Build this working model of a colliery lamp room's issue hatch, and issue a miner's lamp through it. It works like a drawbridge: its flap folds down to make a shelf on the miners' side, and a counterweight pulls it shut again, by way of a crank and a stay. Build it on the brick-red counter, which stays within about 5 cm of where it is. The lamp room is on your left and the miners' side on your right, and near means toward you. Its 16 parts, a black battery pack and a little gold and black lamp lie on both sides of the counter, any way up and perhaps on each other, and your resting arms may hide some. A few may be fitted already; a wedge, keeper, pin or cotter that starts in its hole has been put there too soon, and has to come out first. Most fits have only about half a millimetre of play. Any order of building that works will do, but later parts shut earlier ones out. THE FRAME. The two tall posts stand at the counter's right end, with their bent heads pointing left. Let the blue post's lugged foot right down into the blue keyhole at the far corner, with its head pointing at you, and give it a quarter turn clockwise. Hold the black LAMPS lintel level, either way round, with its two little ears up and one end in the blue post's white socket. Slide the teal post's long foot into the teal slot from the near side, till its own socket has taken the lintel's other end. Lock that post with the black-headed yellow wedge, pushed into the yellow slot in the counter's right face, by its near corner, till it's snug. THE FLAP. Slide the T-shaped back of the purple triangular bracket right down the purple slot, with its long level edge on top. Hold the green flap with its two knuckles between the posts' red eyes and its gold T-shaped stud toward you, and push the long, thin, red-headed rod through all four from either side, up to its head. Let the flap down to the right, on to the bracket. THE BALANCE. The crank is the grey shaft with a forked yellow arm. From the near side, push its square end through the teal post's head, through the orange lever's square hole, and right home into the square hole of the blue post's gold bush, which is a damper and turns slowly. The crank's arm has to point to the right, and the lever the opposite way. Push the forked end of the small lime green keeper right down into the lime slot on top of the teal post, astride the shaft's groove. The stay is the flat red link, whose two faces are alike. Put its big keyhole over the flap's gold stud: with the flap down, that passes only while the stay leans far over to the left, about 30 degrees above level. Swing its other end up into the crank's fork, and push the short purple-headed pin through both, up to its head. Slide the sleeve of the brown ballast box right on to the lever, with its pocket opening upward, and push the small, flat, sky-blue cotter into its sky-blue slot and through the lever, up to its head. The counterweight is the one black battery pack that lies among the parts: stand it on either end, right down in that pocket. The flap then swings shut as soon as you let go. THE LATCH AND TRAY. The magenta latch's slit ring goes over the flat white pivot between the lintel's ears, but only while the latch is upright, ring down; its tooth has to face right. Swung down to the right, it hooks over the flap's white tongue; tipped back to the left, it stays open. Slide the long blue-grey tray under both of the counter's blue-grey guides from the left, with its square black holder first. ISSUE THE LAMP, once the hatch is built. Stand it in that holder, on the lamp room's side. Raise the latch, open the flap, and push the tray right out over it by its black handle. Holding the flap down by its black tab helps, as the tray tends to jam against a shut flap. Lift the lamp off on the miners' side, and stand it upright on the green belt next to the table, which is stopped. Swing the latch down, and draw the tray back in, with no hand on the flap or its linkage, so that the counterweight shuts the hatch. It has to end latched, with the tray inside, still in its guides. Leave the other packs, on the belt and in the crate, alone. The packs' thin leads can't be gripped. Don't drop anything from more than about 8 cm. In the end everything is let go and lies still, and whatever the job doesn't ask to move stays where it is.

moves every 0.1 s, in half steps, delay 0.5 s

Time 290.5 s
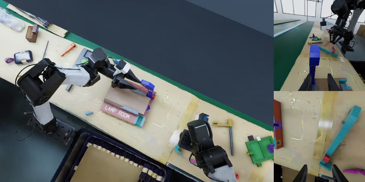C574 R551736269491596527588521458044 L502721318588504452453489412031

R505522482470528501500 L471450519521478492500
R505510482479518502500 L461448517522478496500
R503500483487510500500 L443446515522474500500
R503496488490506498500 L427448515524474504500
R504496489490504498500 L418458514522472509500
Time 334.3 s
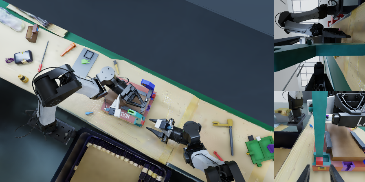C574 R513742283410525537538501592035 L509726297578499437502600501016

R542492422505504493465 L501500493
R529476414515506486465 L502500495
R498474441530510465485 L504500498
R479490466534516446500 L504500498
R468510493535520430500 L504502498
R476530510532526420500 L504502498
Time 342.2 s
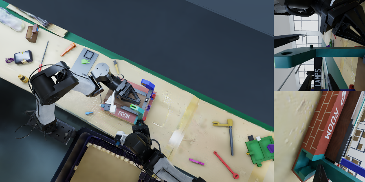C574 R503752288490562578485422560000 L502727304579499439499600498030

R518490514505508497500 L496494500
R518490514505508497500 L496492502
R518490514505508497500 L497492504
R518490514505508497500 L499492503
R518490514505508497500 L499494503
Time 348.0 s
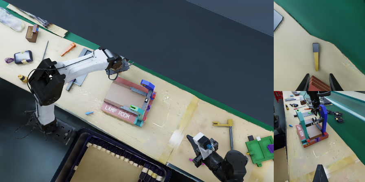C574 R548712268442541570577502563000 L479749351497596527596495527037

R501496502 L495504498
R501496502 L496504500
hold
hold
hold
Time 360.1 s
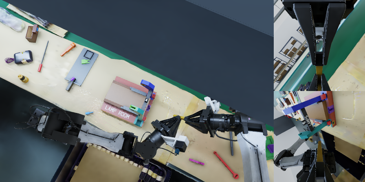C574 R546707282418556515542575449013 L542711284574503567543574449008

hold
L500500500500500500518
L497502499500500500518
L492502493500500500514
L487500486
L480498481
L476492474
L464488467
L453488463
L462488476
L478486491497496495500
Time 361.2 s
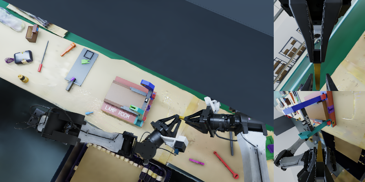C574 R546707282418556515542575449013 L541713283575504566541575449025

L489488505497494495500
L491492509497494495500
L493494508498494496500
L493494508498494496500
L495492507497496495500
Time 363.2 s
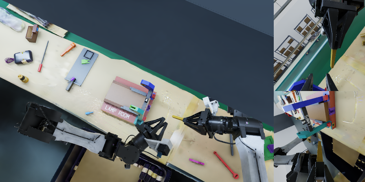C574 R544710280418555518546581463013 L523702283577507564543568440025

R474556524597470484490 L379542539460542524500
R474556524599470483490 L377556535459546525500
R474554524601470484490 L382566527457550526500
R476552523599470485490 L396582511458552527500
R476552523595472485490 L407588496457556526500
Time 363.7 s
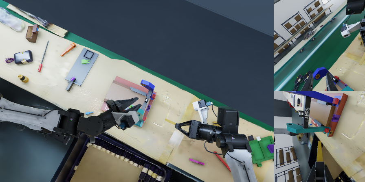C574 R539723278418551526554584508014 L498689298585517550536550421025

R477548520582476486490 L421588483458560523500
R478540515573478489490 L425586479458562518500
R482528513565482493490 L436572469461562510500
R485526510557484494490 L444554467465560501500
R484526503549484496490 L456534468472554493500
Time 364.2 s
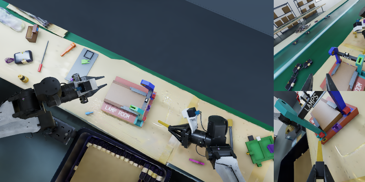C574 R534736278416543534555562556014 L469690315589528537527532409025

R483524502545484496490 L457520472479548488500
R483522497538484497490 L464514473482540486500
R486520494534486497490 L468508476487534486500
R487518491530488499490 L484498472493526486500
R488518488526490498490 L498484472499520485500
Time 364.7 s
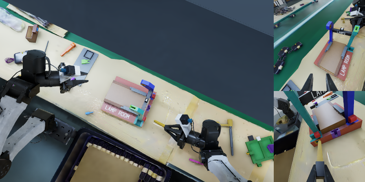C574 R531745280415536538551537578014 L452706322588546513509510401025

R488518488521490498490 L507478474499514485500
R488518488520490499490 L508478485497508486500
R489518487518490500490 L508480489494506487500
R489518486515492499490 L507480492494504487500
R490518485515492499490 L506484495492502488500
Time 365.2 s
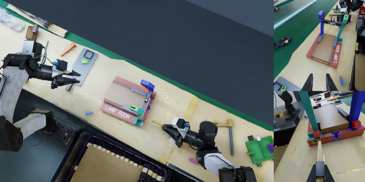C574 R530749281413532539546520586014 L445711322588547495494502400025

R489518483515492499490 L505490497494500492500
R490520485513492500490 L504496498496500495500
R489520483513492498490
R489518483513492498490
R488518484513492500490
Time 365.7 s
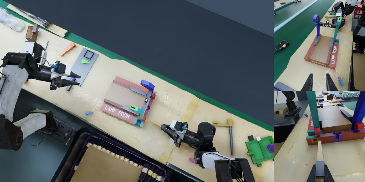C574 R529751281413529539543511590014 L446709320590543492490502401025

R486518485509492500490
R483516488507494501490
R479508493507494501490
R474506497505496502490
R481504498
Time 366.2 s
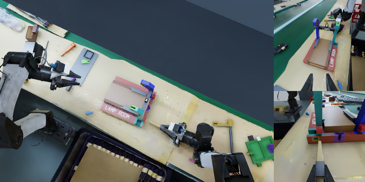C574 R528754281412527539541503591014 L446708320591540491490501400025

R488504499
R497508499
R500508500
R499510498
R499510498
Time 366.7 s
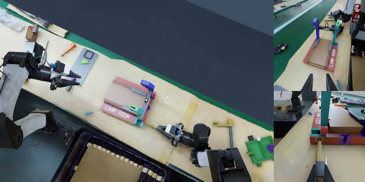C574 R524755280410526535537500593014 L446708320591540491490501400025

R499510498
R500506496
R500504496
R500504496
R500504496
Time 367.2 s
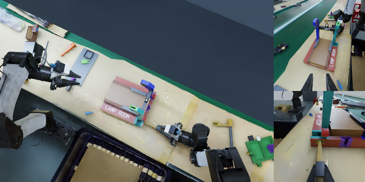C574 R524755280410525536537499593014 L446708320591540492490501400025

R500504496
hold
hold
hold
hold
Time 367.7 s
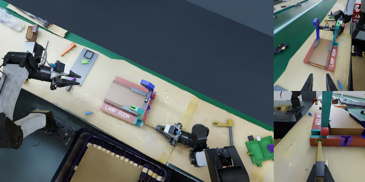C574 R524756280411525537538499593014 L446708320591540492490501400025

R496502502
R493506504501498502490
R493504504
R495500504
R496498506
R498498505
R498498505
R498500505
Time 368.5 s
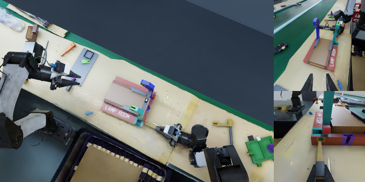C574 R523757280410525536538500593014 L446709320591541492490501400025

R498498505
R497500504
hold
R496500502
hold
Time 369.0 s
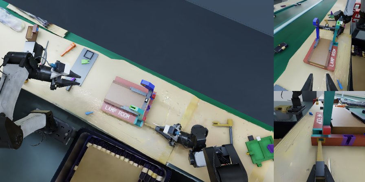C574 R523757280410525536537500593014 L446709320591541492490501400025

R497500504
hold
R497500504
R496502502
R495502503
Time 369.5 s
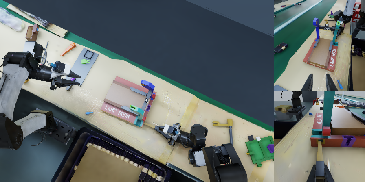C574 R522757280410524536537499593014 L446709320591541492490501400025

R495502503
R494500505
R495500503
hold
hold
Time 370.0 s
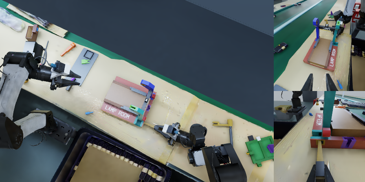C574 R521757281410524536537499593014 L446709320591541492490501400025

hold
hold
R495500503
R489500505
R486500507
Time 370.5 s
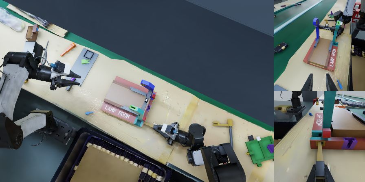C574 R521757281410525536537499593014 L446709320591541492490501400025

R484500508
R486500507
R486500507
R486500507
R483500506
R483498506
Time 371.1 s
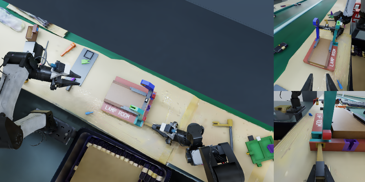C574 R519757282410525536537500593014 L446709320591541492490501400025

R483498506
R483500506
R483500506
R483498506
R482496504501500502490
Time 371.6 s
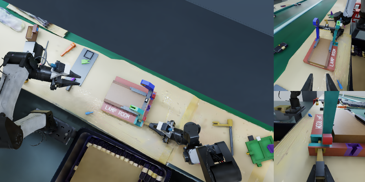C574 R515757284410525536537500593014 L446709320591541492490501400025

R480496505
R484496503
R486494503
R486494503
R486494503
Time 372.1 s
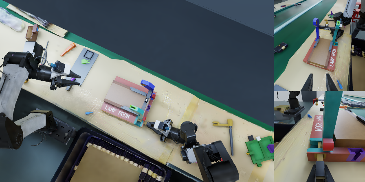C574 R513757285410525536538500593014 L446709320591541492490501400025

R486494503
R486494503
R486494503
R486494503
R494498501503498501516
R500500500500500500516
R500500500500500500514
R504502500
R514498497
R526496494
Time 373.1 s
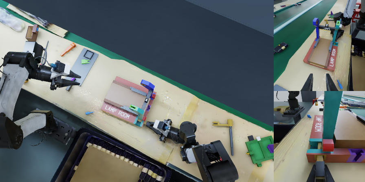C574 R513757285410525537538501593015 L446709320591541492490501400025

R540492487
R550488480
R560476473
R562464468
R558450467502496499507
R551442468504494498507
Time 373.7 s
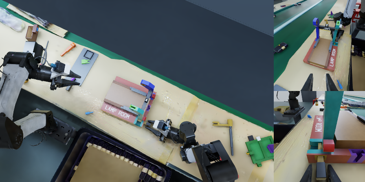C574 R514757285410524536538501593028 L446709320591541492490501400025

R551446482499494494505
R556454493493496490500
R562468521485500483500
R565474546482504477500
R571484563475508472500
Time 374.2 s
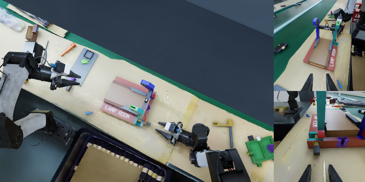C574 R526751282412525540541501591035 L446709320591541492490501400025

R580492568470512466500
R600498567464516458500
R613506563457520452500
R636518542448522448500
R650522520442524446500
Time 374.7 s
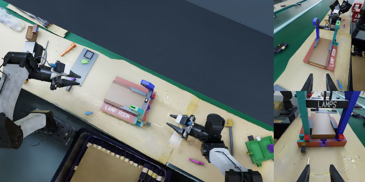C574 R538741292416535542544498590035 L446709320591541492490501400025

R664516489438524446500
R670510466438524446500
R671506435435522449500
R667504414434520452500
R663500392434520456500
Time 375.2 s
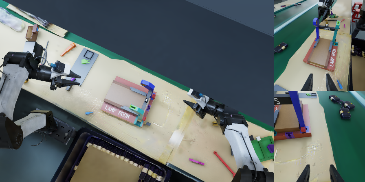C574 R560734313437562547557496582035 L446709320591541492490501400025

R657496379436520460500
R648494365438518464500
R643490359439518465500
R640492358442518468500
R639492361447518468500
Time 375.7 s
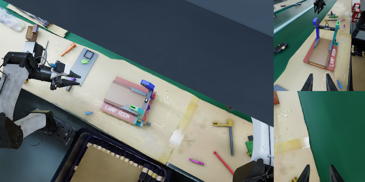C574 R594730313470589535571496571035 L446709320591541492490501400025

R636502360450520471500
R631510358451520473500
R603528356451516482500
R577542356450514489500
R544552381458508496500
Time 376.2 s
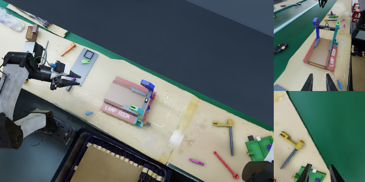C574 R625727295497599511581495559035 L446709320591541492490501400025

R528548411470504499500
R519532444483500497500
R512524461491498495500
R507518468494498496500
R502516468
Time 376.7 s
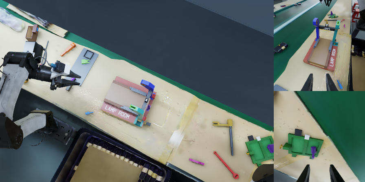C574 R646734271509598485588500547035 L446709320591541492490501400025

R504508471
R503506470
R505492473
R503482479
R502474481
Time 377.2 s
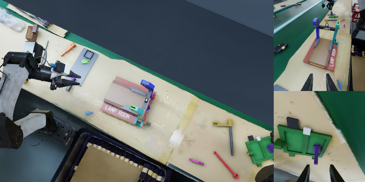C574 R648745265509597477589503546035 L446709320591541492490501400025

R498472481
R496472478
R495472476
R494476478
R494484483
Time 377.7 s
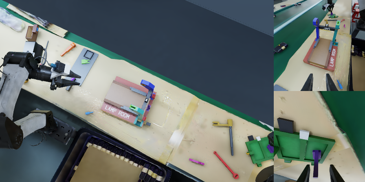C574 R649749264510597478589501546035 L446709320591541492490501400025

R494496487495498503500
R494504492
R496506497
R498504501
R499504503
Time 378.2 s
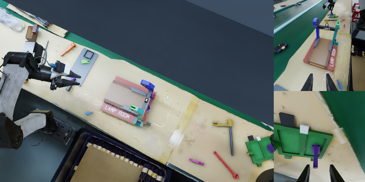C574 R649745262512597479589499546035 L446709320591541492490501400025

R499504503
R501504502
R501504502
R501504502
R501504502
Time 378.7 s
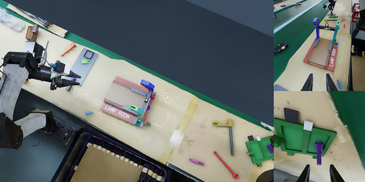C574 R649745261511597477588501547035 L446709320591541492490501400025

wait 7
R501514497499504498500
R499526494497506499500
R501534493497506499500
R505536493
R507536496
R508534494
R509530496
R509526496
R507522496
R505520497
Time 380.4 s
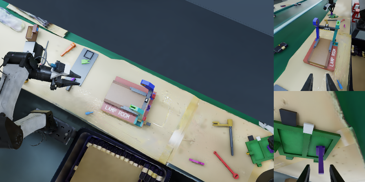C574 R648750260511596475589502546035 L446709320591541492490501400025

R505514496
R503512496
R503510496
R503508496
R503508496
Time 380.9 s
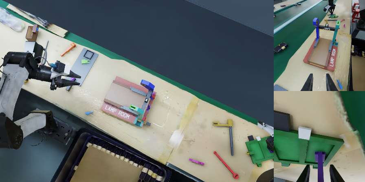C574 R649754259511596476589501545035 L446709320591541492490501400025

R500508496
R501506497
hold
hold
hold
hold
